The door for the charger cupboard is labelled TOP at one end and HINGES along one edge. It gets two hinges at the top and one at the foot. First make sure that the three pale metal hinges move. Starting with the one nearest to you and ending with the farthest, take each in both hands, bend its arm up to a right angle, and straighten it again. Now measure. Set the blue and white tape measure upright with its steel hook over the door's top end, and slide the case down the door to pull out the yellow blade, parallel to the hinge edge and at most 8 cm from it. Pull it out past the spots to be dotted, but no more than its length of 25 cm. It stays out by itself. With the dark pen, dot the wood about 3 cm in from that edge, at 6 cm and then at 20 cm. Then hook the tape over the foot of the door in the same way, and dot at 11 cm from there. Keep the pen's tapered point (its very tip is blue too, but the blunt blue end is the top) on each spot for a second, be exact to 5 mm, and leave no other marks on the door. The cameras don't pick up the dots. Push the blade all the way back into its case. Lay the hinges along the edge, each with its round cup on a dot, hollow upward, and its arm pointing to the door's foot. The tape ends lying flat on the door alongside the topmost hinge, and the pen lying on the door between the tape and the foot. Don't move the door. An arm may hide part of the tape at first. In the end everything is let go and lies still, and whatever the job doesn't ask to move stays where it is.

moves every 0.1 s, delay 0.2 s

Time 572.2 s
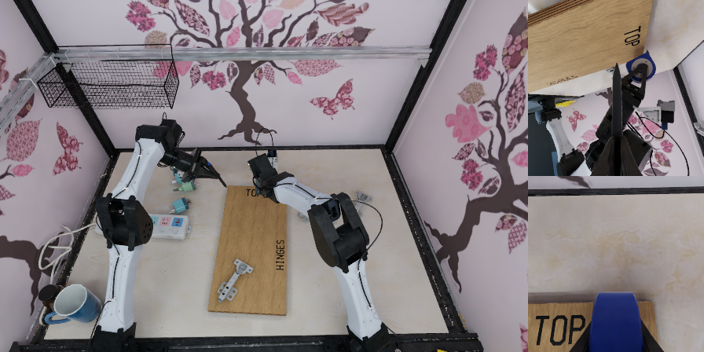C551 R504711409507572569600496494030 L461684393583556495522476595008

R493486507505499503490
R493486507505499503490
R493486507505499503490
R493486507505499504490
R493486507505499504490
R493487506505499503490
R494488505504499503490
R495488504504499502490
R495489504504500502490
R496489504504500502490
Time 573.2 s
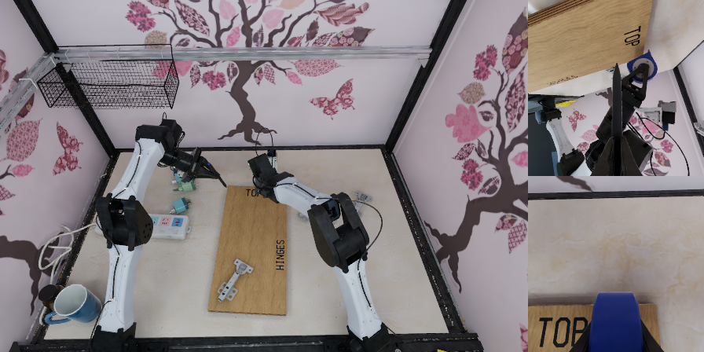C551 R504711410506571570600497494030 L461684393583556495522476595008

R496489504504500502490
R496489504504500502490
R496489503504500502490
R496489503503500502490
R496490503503500502490
R497491502503500502490
R497491502503500502490
R497491502503500502490
R497491502
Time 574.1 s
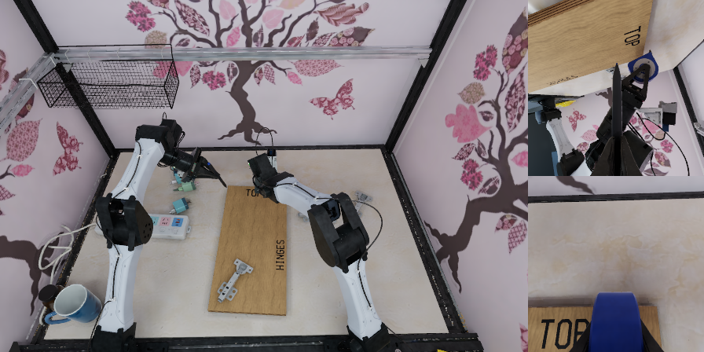C551 R503710410506571571600498494030 L461684393583556495522476595008

R497492501
R498492501
R498493500
R498493500
R497496500
